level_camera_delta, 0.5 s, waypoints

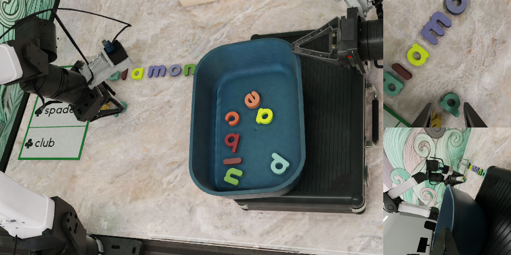R -74 647 462, -99 4 17, 8 97 23, 0. L -449 752 506, 28 94 19, 51 2 -86, 38. Camera 779, -32 83 46, 93 36 0

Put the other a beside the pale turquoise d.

R500500500500500500500 L652370445499540508499
